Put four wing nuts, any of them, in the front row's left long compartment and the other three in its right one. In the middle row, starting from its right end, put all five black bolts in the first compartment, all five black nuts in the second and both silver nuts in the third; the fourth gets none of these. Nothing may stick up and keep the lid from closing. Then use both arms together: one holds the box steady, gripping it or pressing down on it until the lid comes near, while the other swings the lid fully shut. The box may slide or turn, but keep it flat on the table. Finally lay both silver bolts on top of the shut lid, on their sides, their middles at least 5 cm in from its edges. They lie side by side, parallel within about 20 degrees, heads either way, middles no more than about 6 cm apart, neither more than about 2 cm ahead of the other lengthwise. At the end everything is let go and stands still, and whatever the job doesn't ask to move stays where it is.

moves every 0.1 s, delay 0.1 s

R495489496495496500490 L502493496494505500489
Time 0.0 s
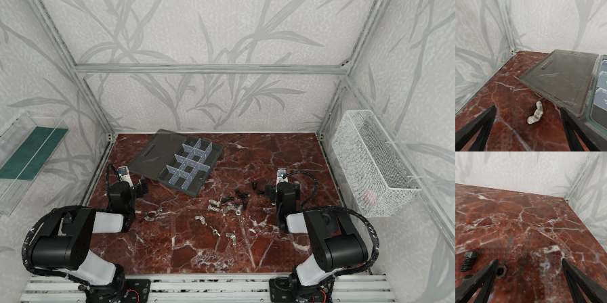C550 R555709376517542589598481490093 L393703376471534590596504529094

R491478492489491499490 L504486492489509501489
R485464489485487499481 L505478488485513502483
R482456489482484499486 L507475488483516502488
R488479487482488498493 L507492488484513502494
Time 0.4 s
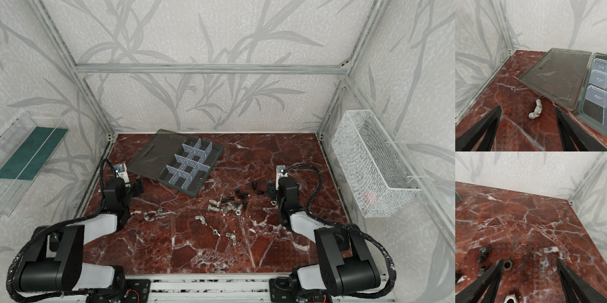C550 R552697375509548587598480500070 L393694375478540589598507521072

R486493478477487497487 L509503482480515502488
R483497471473486497487 L511505478477516502488
R486491478480489498493 L508499483483513502494
R481481476483488499486 L510490483486514502489
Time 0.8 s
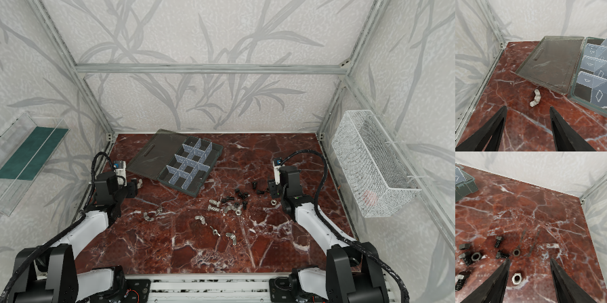C550 R548692371501564576597480515058 L395693371488555583599510508061

R475485469480486498486 L511494478483515502489
R478489474484488499493 L509495481486512501493
R476489472483487499490 L509492479486514501488
R474495466480486499490 L511494475484515501488
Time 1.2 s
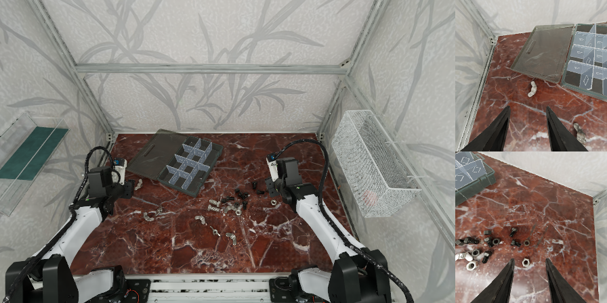C550 R542688365494575566594482529040 L397691366497566575599511495045

R477494472484488499494 L508495479487512501494
R475496471483487499500 L510493477487514501494
R474502466480487498500 L511495473485515501494
R478501472483489499500 L509495478488513501500
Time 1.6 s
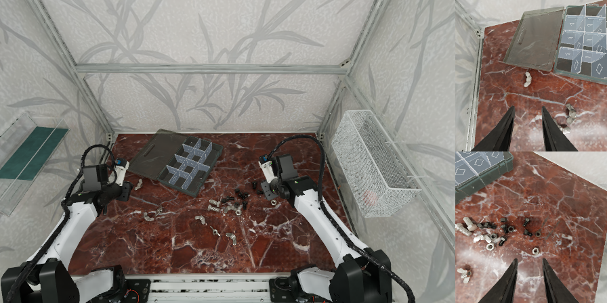C550 R534686357488584552589486543035 L399690361504576565598510482035

R478501472484489499500 L510495478487513501500
R480501472484490499500 L510499476486513500500
R478501473484489499500 L509499477486512500500
R481500476486490499500 L509501476486512500500
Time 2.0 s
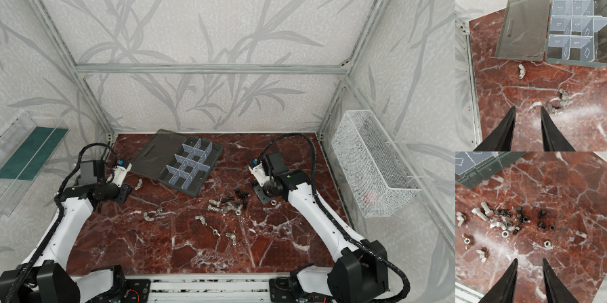C550 R527686351484591539584492554035 L401688356510583555595509470035

R486500478488492499500 L509502476486512500500
R488499481490493500500 L508502477487512500500
R490499484492495500500 L507501480489510499500
R494498489494496500500 L507500482490509499500
